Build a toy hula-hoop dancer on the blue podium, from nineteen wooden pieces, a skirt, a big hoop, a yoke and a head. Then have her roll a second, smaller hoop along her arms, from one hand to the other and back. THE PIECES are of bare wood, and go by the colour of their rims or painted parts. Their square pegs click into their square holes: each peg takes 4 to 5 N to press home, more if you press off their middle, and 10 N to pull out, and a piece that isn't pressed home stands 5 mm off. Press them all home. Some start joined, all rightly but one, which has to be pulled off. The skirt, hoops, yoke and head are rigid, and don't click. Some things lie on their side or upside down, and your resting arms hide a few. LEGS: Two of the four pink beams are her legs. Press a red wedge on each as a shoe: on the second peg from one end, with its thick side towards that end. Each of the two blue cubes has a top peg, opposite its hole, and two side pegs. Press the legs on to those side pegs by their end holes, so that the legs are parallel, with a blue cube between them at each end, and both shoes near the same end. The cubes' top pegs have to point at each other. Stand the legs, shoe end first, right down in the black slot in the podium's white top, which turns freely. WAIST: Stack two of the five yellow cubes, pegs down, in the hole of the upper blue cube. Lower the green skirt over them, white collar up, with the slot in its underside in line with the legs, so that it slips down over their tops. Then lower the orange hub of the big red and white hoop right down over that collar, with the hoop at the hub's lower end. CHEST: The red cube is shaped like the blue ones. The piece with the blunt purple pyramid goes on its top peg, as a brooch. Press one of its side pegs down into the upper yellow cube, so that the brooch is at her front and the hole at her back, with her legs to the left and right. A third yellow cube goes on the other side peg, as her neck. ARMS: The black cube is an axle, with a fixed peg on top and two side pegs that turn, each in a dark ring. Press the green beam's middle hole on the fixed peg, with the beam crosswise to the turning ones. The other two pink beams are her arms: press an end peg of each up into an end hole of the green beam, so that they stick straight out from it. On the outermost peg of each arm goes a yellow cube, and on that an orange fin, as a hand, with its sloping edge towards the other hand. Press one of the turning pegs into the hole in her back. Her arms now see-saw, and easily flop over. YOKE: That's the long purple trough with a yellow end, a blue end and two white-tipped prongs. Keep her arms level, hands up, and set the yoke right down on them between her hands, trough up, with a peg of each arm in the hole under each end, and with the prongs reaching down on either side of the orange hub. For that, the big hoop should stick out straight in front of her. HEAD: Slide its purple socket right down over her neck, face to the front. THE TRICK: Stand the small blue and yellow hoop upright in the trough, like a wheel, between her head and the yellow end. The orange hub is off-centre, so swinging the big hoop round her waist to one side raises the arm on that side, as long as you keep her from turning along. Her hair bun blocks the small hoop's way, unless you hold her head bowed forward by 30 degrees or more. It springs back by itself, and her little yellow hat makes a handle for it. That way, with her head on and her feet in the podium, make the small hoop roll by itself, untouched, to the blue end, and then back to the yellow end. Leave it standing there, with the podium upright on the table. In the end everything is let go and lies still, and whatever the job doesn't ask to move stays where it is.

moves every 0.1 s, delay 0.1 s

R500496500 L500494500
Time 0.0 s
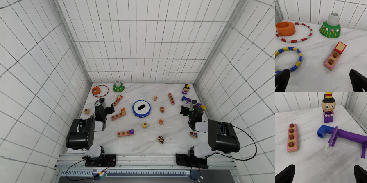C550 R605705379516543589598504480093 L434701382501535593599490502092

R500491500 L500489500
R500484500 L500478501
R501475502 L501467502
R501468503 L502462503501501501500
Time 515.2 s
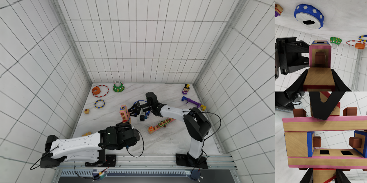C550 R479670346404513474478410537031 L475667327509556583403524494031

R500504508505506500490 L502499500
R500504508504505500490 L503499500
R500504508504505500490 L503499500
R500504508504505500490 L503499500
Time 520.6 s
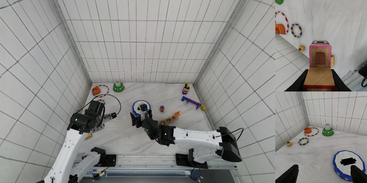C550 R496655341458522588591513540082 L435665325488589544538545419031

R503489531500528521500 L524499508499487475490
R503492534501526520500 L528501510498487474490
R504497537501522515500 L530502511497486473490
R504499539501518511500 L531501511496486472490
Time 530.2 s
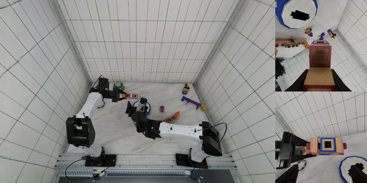C550 R493652354482514597592538512082 L475662378581550529506443582031

R502502503
R502502503
R501502503
R501501502
hold
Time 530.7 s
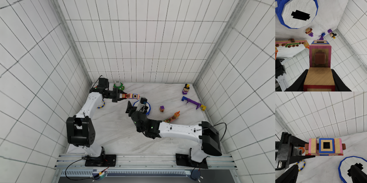C550 R493652355483514597592537511082 L475662378582550528506443582031

hold
hold
R502499506500498501500
R503500511500495501500
R501501515500495501500
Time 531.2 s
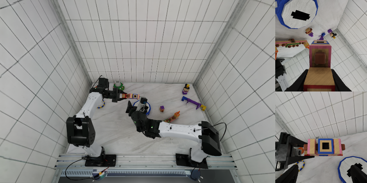C550 R494652356483514598592537510082 L475662378582550528507443582031

R497501514500495500500
R493501510501495500500
R491502508501495499500
R491501505501495500500
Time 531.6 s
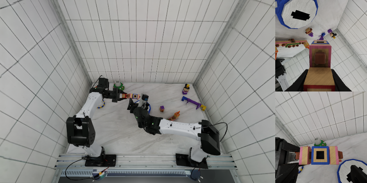C550 R495653361483515597592538511082 L475662378582550528507443582031

R492498505501496500500
R492496505501496501500
R493496505501497501500
R493497506501497501500 L502500499
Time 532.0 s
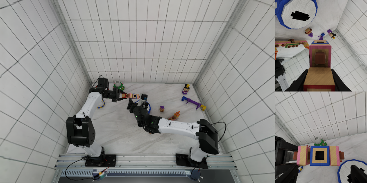C550 R494654363482515597592537512082 L474662378581550529506443582031

R493497508501497501500 L503500499
R494497507 L502500499
R495497506 L503500498
R496496504 L504500496
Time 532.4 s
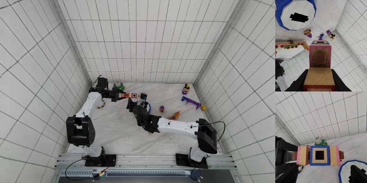C550 R493654364481515597592537512082 L473662379581550530505442582031

R496496504 L504500496
R496496504 L504500496
R496496504 L504500496
R496496504 L504500496
R496496503 L504501495
R497497502 L504501494
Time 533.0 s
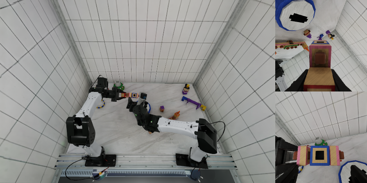C550 R493654364480515597592537513082 L473662380581550531505442581031

R498497502 L504501494
R498497501 L505501494
R498497501 L505501493
R498497501 L505501493
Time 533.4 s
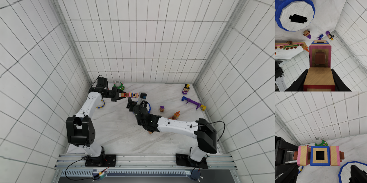C550 R493654365480515597592537514082 L473662380580550531504442581031

R499497501 L505501493
R499498500 L505501493
R499498500 L505501493
R499498501 L505501493
R499498501 L505501493
R499498500 L505500494
R499498500 L505500494
R499498500 L505500495
R499498500 L505500495
R499498501 L505500495
R499498500 L505500495
R499498500 L505500495
R500498500 L505500495
R500498500 L505500495
R500498500 L504500495
R500501498 L494499503
R500501498 L494499503
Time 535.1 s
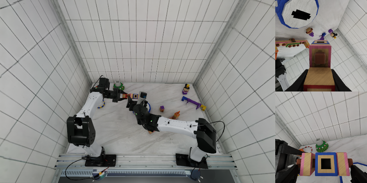C550 R493653366480514597592538514082 L476662378582551527507444583031

R500501498 L494499503
R499501497500500500460 L494499503
R498500496500500500460 L494499503
R498501496500499499460 L494499502
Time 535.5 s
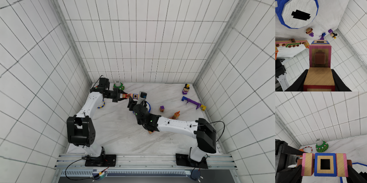C550 R493653366480514597592538514064 L476662378581551528507444582031

R498501496500499500460 L495499502
R498501495500499500460 L496499502
R499501495500500500460 L496499502
R499501495 L496499502
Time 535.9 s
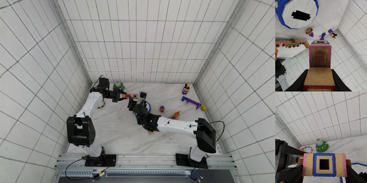C550 R492653366480513597592537514063 L475662378581551528507444582031

R499501495 L496499502
R498501495 L496499502
R498501495 L496499502
R499501495 L497499501
R499501495 L499499501
R499501495 L499498501
R499501495 L499498501
R499501495 L499498501
R500501497 L499498501
R500500497 L499498501
R500501497 L499498501
R500501497 L499498501
R500501497 L499498501
R500501498 L499498501
R500501498 L499498501
R500501497 L499498501
R500501498 L499498501
R500501498 L499499501
R501501498
R501502498
R501502498 L499499501501499499514
R501502498 L499499501501499499513
R501501498 L500499501501499500512
R501501498 L497504505500498503500
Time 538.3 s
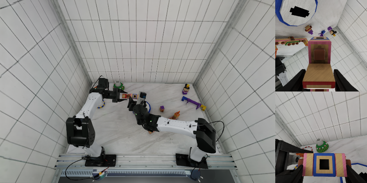C550 R492653366479513597592537514063 L476660377584547527506442581043

R501501498 L496509506498497504500
R501501498 L495511507498496505500
R501502498 L495512507498496505500
R501502498 L494512508498496506500
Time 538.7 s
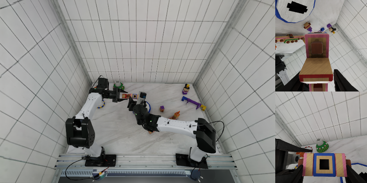C550 R492653365479513597592537514063 L476659376585545527506441580043

R501501499 L494512508498496506500
L494512508498496506500
L494512508498496506500
L494512508498496506500
L494512508498496506500
L494512508498496506500
L494512508498496506500
L495512507498496505500
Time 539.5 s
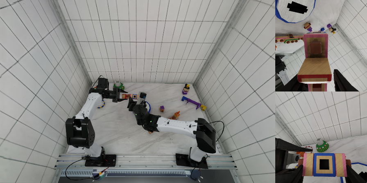C550 R492653365479514597592538514063 L476659376585546527506441581043

L496510507498497504500
L497506505499497503500
L498504504499498502500
L498503503
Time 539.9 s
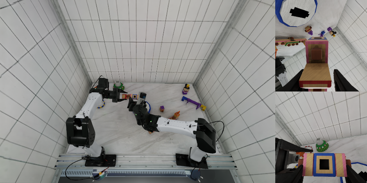C550 R492654365479514597592537514063 L475661377583548528506442581043

L499503503
L499502503
L499502502
L499502502
L499502502
L499502502
L499502502
L499502502
L499502502
